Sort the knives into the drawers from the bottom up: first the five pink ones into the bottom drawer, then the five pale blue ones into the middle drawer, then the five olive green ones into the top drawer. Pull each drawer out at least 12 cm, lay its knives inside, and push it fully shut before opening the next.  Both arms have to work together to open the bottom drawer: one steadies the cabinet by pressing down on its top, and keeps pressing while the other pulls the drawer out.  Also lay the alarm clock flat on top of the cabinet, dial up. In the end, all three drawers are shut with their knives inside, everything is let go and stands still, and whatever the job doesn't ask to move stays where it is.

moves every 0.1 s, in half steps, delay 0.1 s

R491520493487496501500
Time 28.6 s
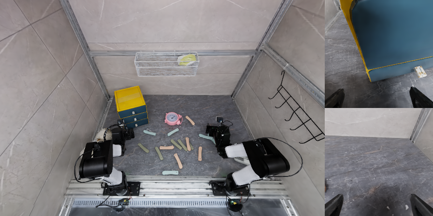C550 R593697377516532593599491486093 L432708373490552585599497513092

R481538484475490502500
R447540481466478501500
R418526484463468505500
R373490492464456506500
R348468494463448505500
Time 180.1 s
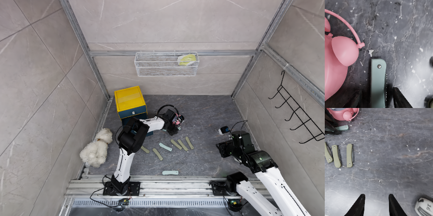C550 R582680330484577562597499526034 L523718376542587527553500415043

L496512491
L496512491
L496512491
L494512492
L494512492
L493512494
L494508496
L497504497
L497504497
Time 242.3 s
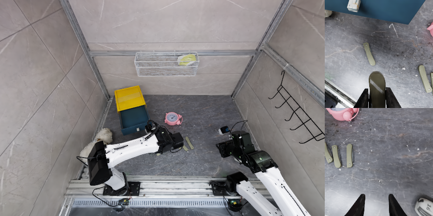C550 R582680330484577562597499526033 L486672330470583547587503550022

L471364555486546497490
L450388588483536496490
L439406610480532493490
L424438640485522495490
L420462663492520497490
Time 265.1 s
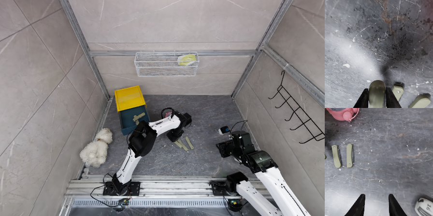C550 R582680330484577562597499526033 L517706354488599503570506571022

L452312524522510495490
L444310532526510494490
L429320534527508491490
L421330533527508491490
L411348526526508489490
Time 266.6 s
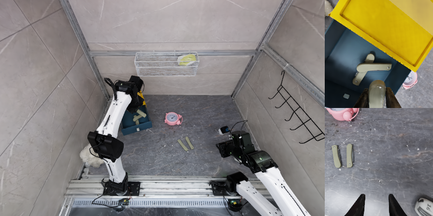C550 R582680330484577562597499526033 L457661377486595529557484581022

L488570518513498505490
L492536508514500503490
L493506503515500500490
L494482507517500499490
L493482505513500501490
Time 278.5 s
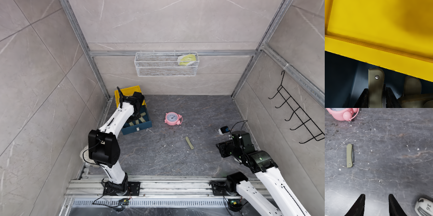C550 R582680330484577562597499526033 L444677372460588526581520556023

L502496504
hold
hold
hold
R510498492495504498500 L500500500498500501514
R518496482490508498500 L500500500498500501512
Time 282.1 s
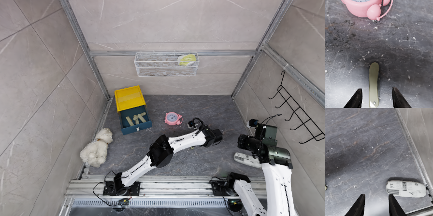C550 R608665330517576562596499474033 L547702354479581555592497539040

L489532489496500510500
L489528489495500509500
L488520492497500508500
L491512495
L495504498
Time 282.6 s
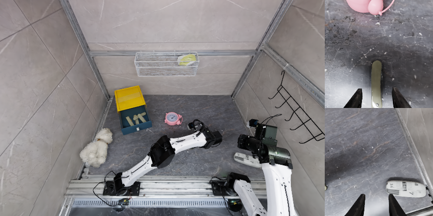C550 R608665330517576562596499474033 L546706352476581553592502539040

hold
hold
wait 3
L511508506502500495500
L521518513502500490500
L515540520502500490500
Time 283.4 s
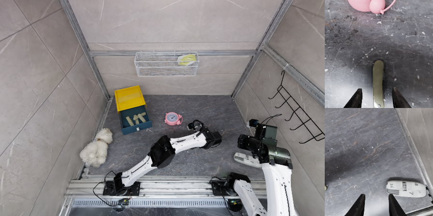C550 R608665330517576562596499474033 L546707352476581553592502539040

L505558524500500496500
L494562522
L495548526499500498500
L497532525
L501516523500500496500
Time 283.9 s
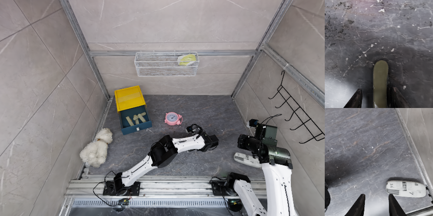C550 R608665330517576562596499474033 L545717353475581553592504539040

L502510516
L504504514
L503504512
L503504512
L503504512
L503504512
L503504512
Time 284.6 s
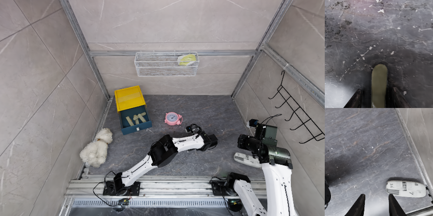C550 R608665330517576562596499474033 L545718355476581553592502539040

L500504506
L499504503
L499504498
L499504498
L499504498
L499504498
L499504498
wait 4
L499502498498500501470
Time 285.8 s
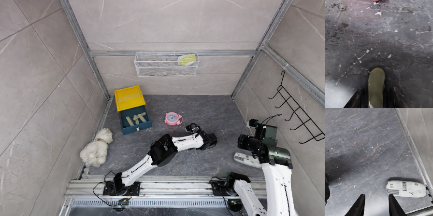C550 R608665330517576562596499474033 L545718356476581553592501539040

L499502498498500501470
L497502497499500503484
L497502497499500503488
L497502497499500503488
L497502497499500503488
L497502497
L497500497
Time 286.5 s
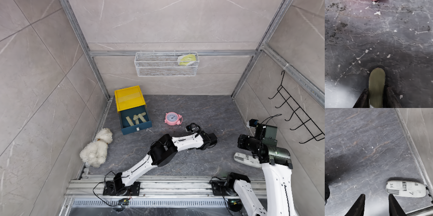C550 R608665330517576562596499474033 L545718356477581553592501539023

L484472492497500508490
L470442486493500516490
L495406493495510504490
L527374508502520488490
L510348513501530482490
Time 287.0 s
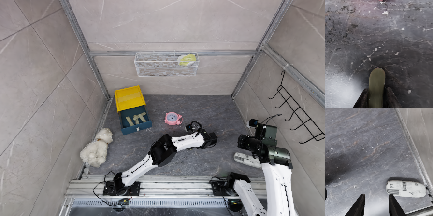C550 R608665330517576562596499474033 L543715354472583548593510536023

L479320513501538480490
L441298516500542478490
L430290525500546474490
L425306527499548472490
L424330525498552475490
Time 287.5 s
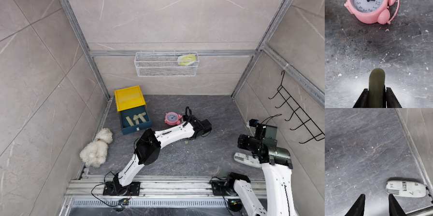C550 R608665330517576562596499474033 L530687355488589543599507513023

L423350517497556477490
L421356513499558477490
L415358509501562476490
L410358507502566473490
L393368514506566472490
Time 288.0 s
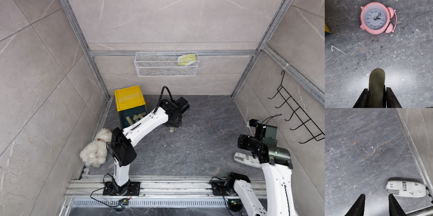C550 R608665330517576562596499474033 L512668359507594534599497488023

L381374521510566468490
L365384530517566463490
L355390532524566460490
L371424534533568460490
L392456536540568462490
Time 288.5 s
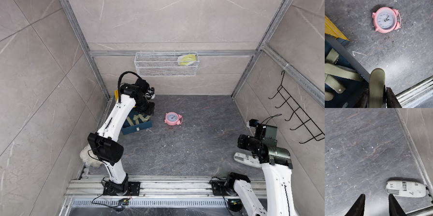C550 R608665330517576562596499474033 L475654369534591523590476463023

L431516537535558468490
L456568544527546476490
L489586531519532483490
L507574521520522490490
L514532512523514493490
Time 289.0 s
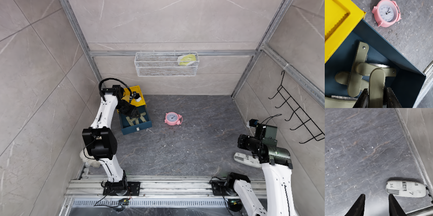C550 R608665330517576562596499474033 L463672371553584511575460447024

L510504513524508496490
L498498510521504504490
L493496509517502510490
L489496511515500511490
L489496509516500513490
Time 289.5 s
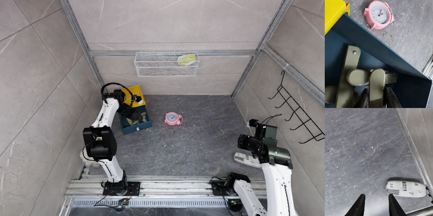C550 R608665330517576562596499474033 L466673371559580513570457443023

L489496509516500513490
L487496510514500514490
L489496509512500512490
L490496508508500510490
L493496503507500506490
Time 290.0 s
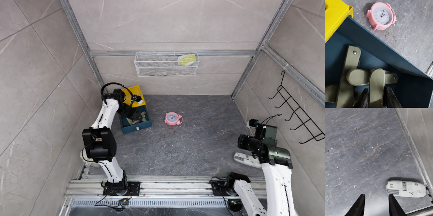C550 R608665330517576562596499474033 L465673372556581517572463441023

L498496501
L501494497
L504496498
L504496498
L504496498
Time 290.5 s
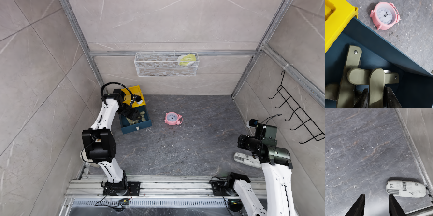C550 R608665330517576562596499474033 L464673372554582518573466440023

L504496498
L504496498
L504496498
L504496498
L502496499
L502496499499500498514
L502496499499500498511
L502472488493498499508
L503448481488496498500
L488416514505472502500
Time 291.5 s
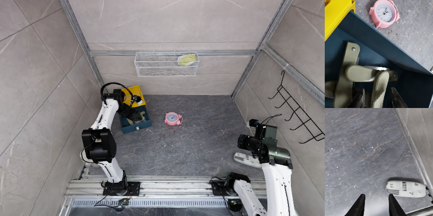C550 R608665330517576562596499474033 L463672371553583516573465441034

L474402547519448505500
L449408530531412513500
L428400508541384520500
L436408470549374525500
L449416456554374525500
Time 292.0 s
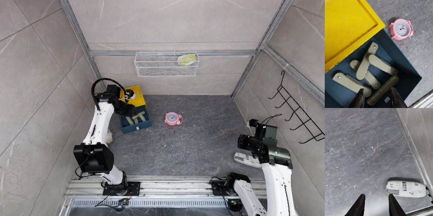C550 R608665330517576562596499474033 L456657370532584543593479471034

L493450457553392519500
L518474465554404515500
L542500472555416508500
L553512472559422502500
L551534477556432500500
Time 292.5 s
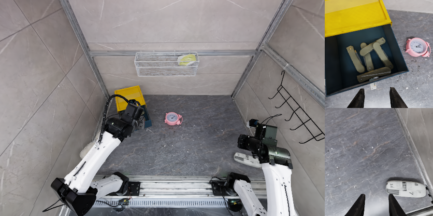C550 R608665330517576562596499474033 L466655354494571570599498511034

L549550482554442499500
L537562506539458501500
L531564524529474503500
L506540530522480500500
L492522527516484498500
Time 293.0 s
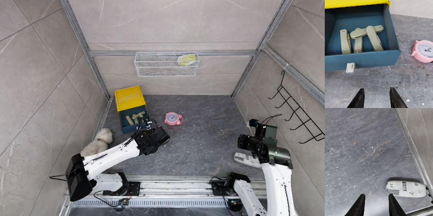C550 R608665330517576562596499474033 L476673349473558577596506529034

L489502522516488496500
L492496518514490496500
L497490514512492497500
L496488512512492497500
L496490510510494498500
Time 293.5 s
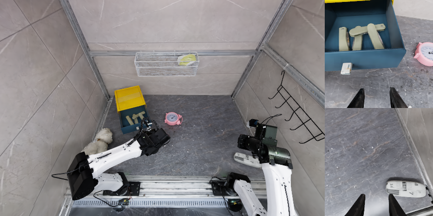C550 R608665330517576562596499474033 L476674350472556578595504531034

L496490510510494498500
L498492510508494499500
L498496505506496498500
hold
hold
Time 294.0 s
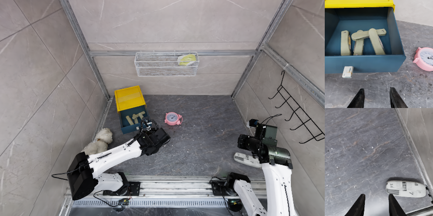C550 R608665330517576562596499474033 L475673351471553580594501534034

hold
hold
L504500509498504501500
L510498520500508500500
L504500531498506501500
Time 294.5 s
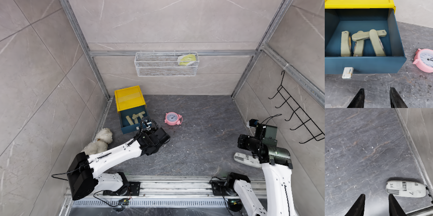C550 R608665330517576562596499474033 L475672352470552580594500535034

L498504538496506502500
L495506535496506502500
L497508529496506500500
L503508518496508500500
L508506514496508500500
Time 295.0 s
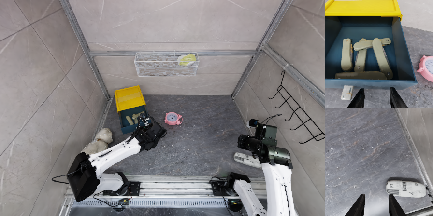C550 R608665330517576562596499474033 L471672359467551580593501538034

L511506506494508500500
L512506504495508498500
L512506504495508498500
L512504502495508498500
L512502502495506498500
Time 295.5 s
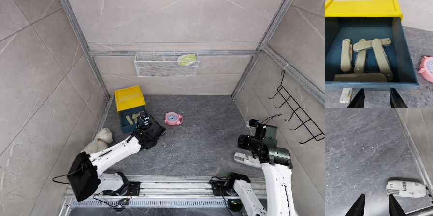C550 R608665330517576562596499474033 L471673360468552579593502537034

L511502500497506499500
L509500501
L507498501
L504498500
hold
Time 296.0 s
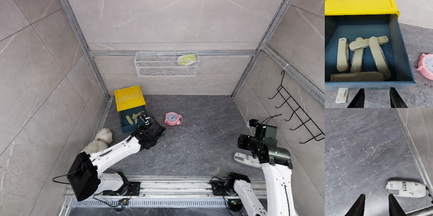C550 R608665330517576562596499474033 L472673360470553579594502534034

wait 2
L505494513501504497500
L511492526503508497500
L505492548503508497500
L495492567504508498500
L483492585504506498500
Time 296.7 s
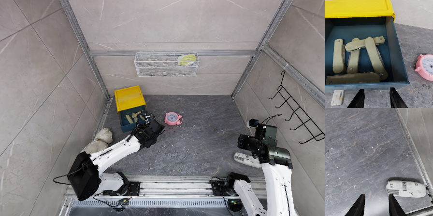C550 R608665330517576562596499474033 L472674363472553580595502532034

L478490593504504498500
L477486596
L478482593505502496500
L481482584505502496500
L484482576506502498500
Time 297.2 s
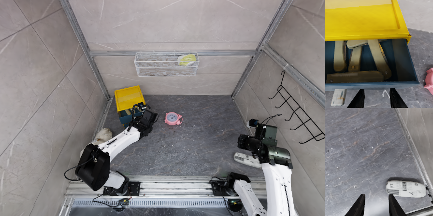C550 R608665330517576562596499474033 L465676381470555578594503534034

L487484562506500498500
L486484551506500498500
L490484539506500498500
L493486529507500497500
L496484521507500497500
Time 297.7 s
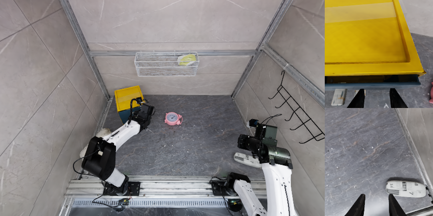C550 R608665330517576562596499474033 L462676389470555578594504534034

L499484518507500497500
L500486515506498498500
L499486513506498498500
L499484513505498496500
L498484512507498495500
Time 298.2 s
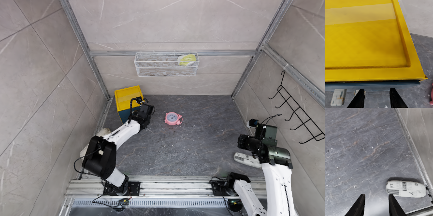C550 R608665330517576562596499474033 L462676390470555578594504534034

L498486512505498496500
L499492507
L500492506
L500492506
L500494504
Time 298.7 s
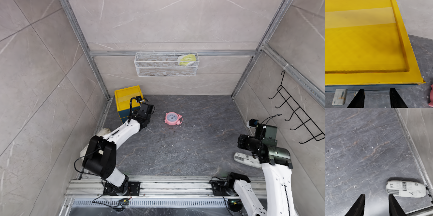C550 R608665330517576562596499474033 L462675390470555578594503534034

L499494503
L499494503
L499494503
L499494503
L499494503
L499494503
L499494503
L499496503
L498496501
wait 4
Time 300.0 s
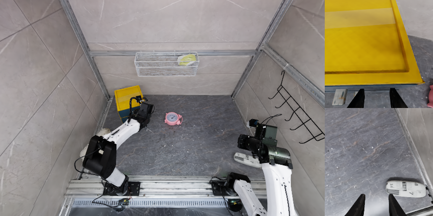C550 R608665330517576562596499474033 L462674391471555578594501534034

hold
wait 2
L490502487499492503500
L480504473498482501500
L502518452491472493500
L523534430481464486500
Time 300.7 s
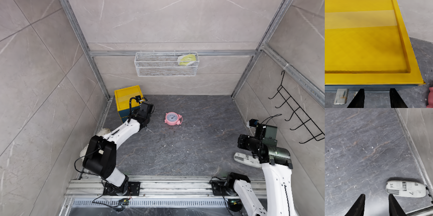C550 R608665330517576562596499474033 L460674391467554578592498540034

L577550436471462477500
L625576446462466470500
L647602452457468468500
L643614443452468468500
L639612434455466469500
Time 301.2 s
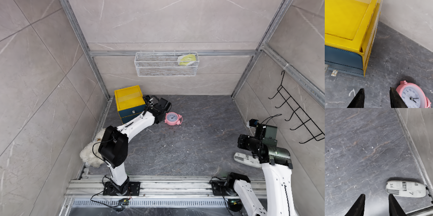C550 R608665330517576562596499474033 L488677390470566568581480555034

L642604430457468468500
L639604427457468470508
L633606423457470475508
L615600433462474481508
L599596442467480488500
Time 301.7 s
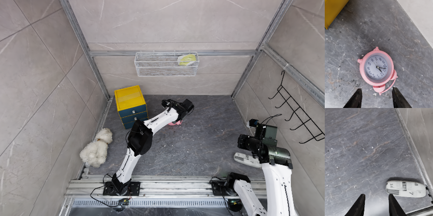C550 R608665330518576562596499474033 L519688390481579559564465568042

L567590457472488494507
L542586472478496500505
L503584466476498510500
L480582463475500517500
L477568460475500519500
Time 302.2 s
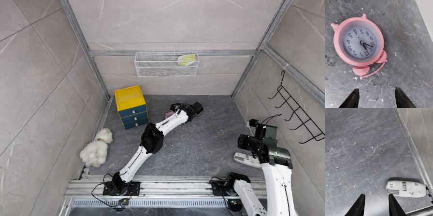C550 R608665330518576562596499474033 L535696391488582556555459573049

L475562461477502518500
L476562458475502519500
L478560457477502518500
L477560455475502519500
L477560455475502519500
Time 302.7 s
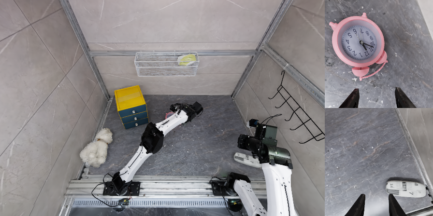C550 R608665330518576562596499474033 L534697392488582556554458573049

L475556456478502520500
L478544462481502517500
L482524473488502512500
L491506484494502507500
L496498491
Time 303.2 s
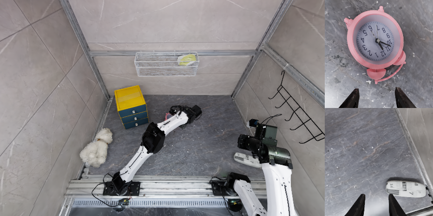C550 R608665330518576562596499474033 L531705387482586548557470576049

L500494496
L501494497
L502492499
L503494501
L503492501
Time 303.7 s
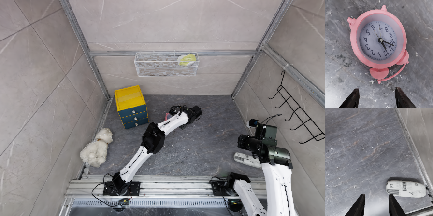C550 R608665330518576562596499474033 L531705387481586547557471576049

L502492504
L501492502
L502492504
L499492503
L507496512505504496500
L516500524508508492500
L510516530506508493500
L504524535506506493500
L497534534503504497500
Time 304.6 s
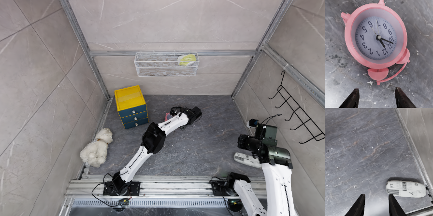C550 R608665330518576562596499474033 L532708388483586548559470575049

L489542537
L489538537
L489546531497500499500
L493542520
L495540515
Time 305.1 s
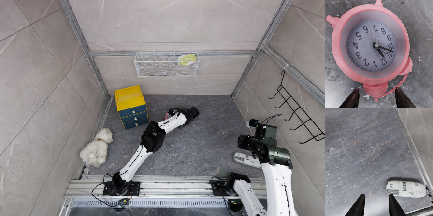C550 R608665330518576562596499474033 L530713392484585549559468574049

L498532512
L498526512
L495526509
L495526509
L495526509
